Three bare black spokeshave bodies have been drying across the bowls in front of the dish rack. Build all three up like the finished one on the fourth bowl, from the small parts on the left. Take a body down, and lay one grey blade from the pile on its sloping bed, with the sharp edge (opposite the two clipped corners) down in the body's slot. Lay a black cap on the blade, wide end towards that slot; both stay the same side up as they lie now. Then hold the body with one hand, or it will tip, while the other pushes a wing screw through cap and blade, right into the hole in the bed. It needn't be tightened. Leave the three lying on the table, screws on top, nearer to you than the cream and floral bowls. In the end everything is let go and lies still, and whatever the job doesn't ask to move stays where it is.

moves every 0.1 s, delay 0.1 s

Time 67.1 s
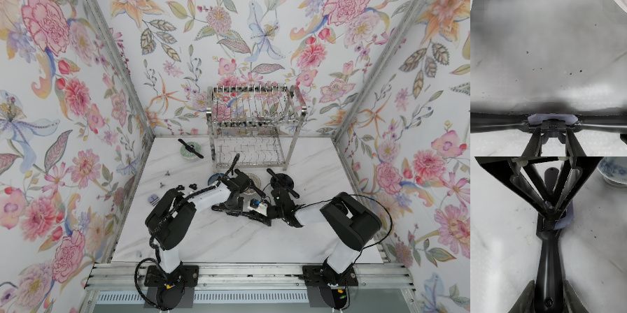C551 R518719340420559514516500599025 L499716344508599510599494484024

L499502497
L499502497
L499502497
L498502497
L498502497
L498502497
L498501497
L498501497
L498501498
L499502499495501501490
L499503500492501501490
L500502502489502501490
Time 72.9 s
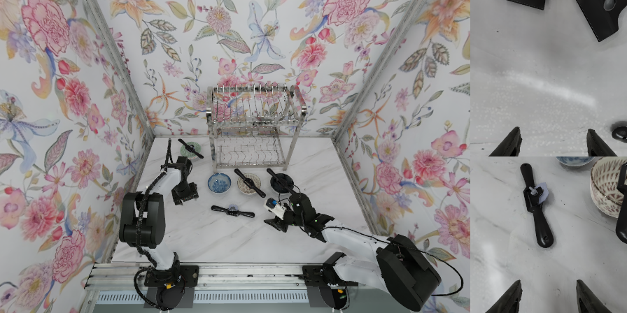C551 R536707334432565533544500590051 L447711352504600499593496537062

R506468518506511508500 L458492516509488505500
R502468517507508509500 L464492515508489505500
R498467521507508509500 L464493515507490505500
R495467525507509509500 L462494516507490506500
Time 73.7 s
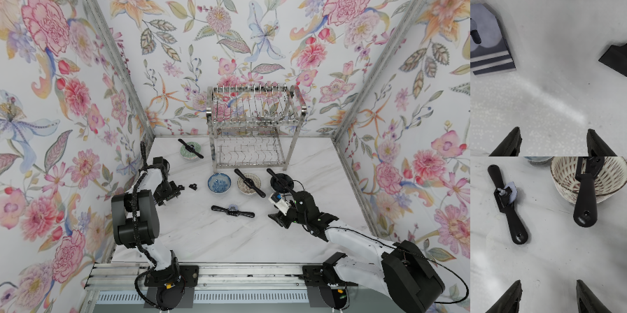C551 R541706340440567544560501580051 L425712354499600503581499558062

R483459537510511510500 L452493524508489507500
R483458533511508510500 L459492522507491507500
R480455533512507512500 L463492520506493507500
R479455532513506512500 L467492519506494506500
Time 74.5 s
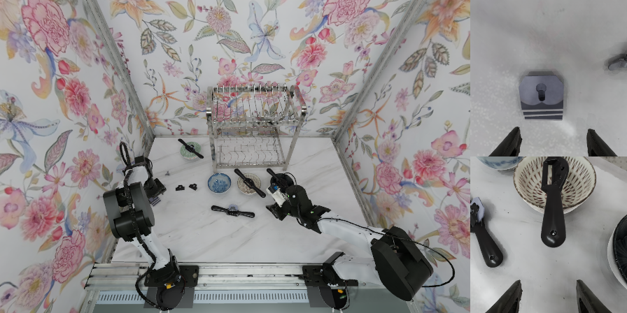C551 R541706349451570552572499569051 L407714358494600505570501571062

R479456526513502513500 L479492516505497505500
R478457525513501513500 L480493515505497505500
R478457524513501513500 L480493514505498505500
R477457523513501513500 L480493515505498506500
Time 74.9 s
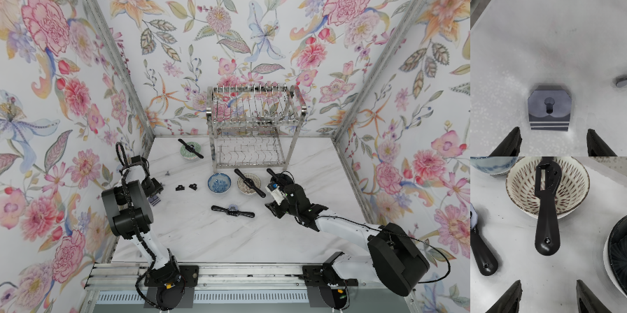C551 R540706351453570554575499567051 L403715359493600505568501573062

R477457524513501513500 L480492515505498506500
R478456523513501513500 L482491515505498506500
R479456522513500513500 L485491514505499505500
R480456520513499514500 L487490514505499505500
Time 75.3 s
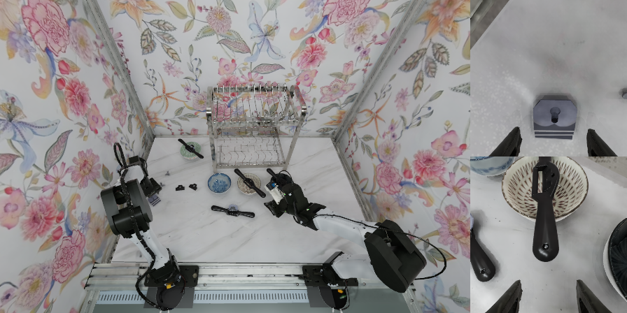C551 R539706352454570555576498565051 L401716360493600505567501574062

R480456519513499514500 L488490513505499505500
R480457519513499513500 L489490513505499505500
R480457518513499513500 L488490513505499505500
R482460516512499512500 L490491511504499504500
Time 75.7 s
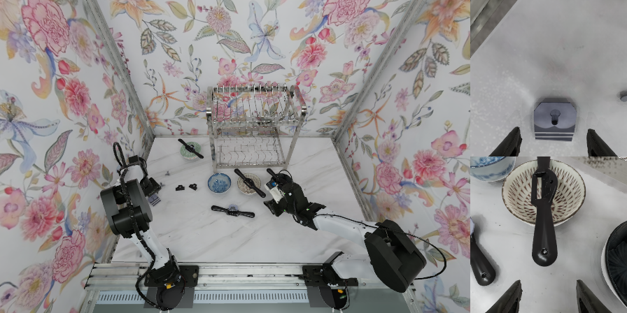C551 R539704354453568556576498565051 L400715361491599506567501574062

R485468512510498510500 L493494507503499503500
R490477507507498507500 L497498503
R494485504505499505500
R497492502503499502500
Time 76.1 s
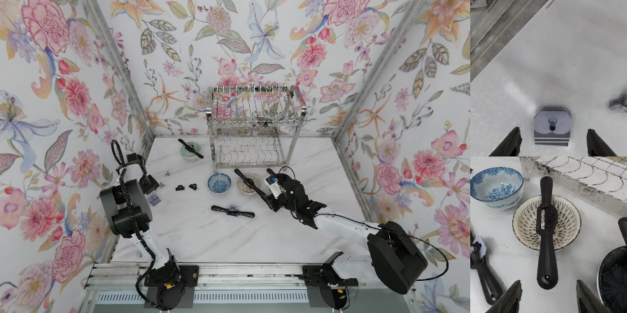C551 R535697357448560561576500566051 L398713363488599510567501575062

R499497501
hold
hold
R501502500
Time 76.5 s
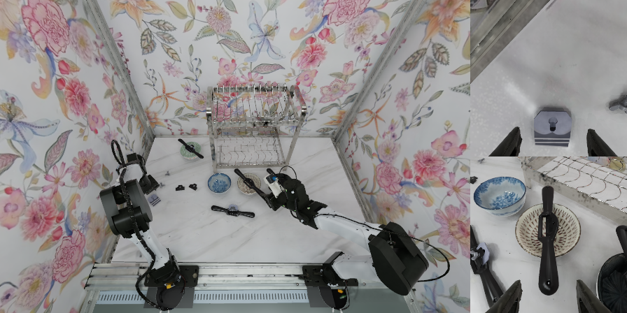C551 R534695357446557562575500566051 L398713363488599510567501575062

R501502500
R501502500
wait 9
R498510502 L500509499499502499500
R495517504501500500500 L500515499
R495518505 L500517499499503499500
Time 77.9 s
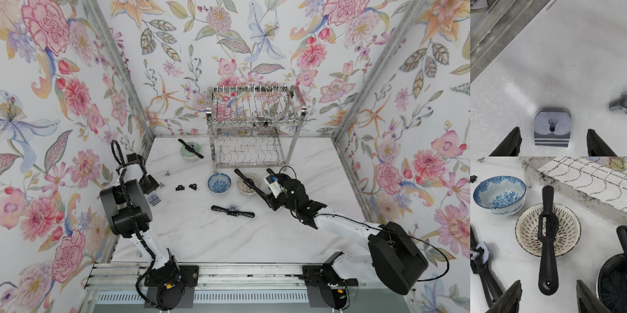C551 R534696358446557562575499566051 L398714363488599510566501575062

R496517504503500500500 L500517499
R497515503503500501500 L499513500
R498515502503500500500 L499511501
R498515501 L499510500
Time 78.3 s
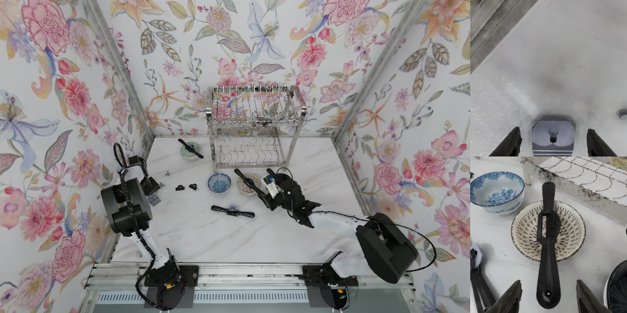C551 R532700360446557562575499567051 L398718363488599509567501574062

R500511500 L500509500
R500511500 L500507499
R501513500 L500506499
R501516500 L500505499
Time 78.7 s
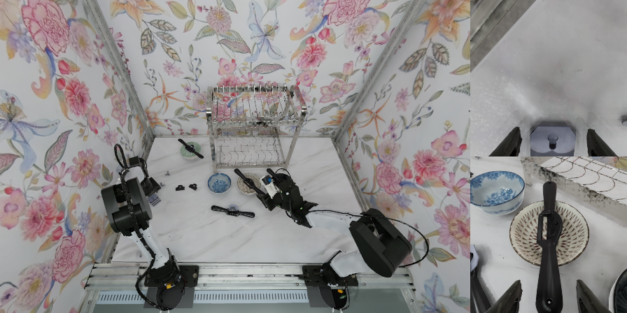C551 R531702361445555563574498567051 L398719363488599510567501574062

R502516498 L500505498
R502512498 L500505498
R503509497 L501504498
R503507497 L501503499
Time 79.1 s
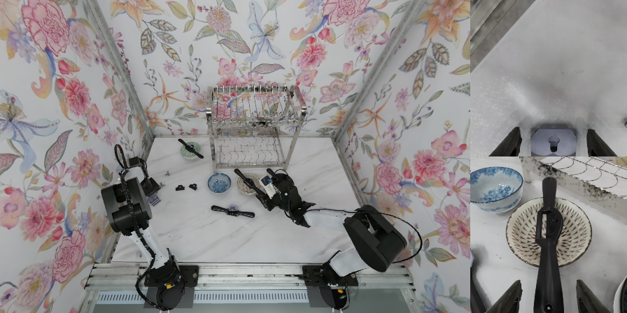C551 R530704362445555562574498567051 L397720363488599509568501574062

R503508496
R503509496
R503509496
R503508497
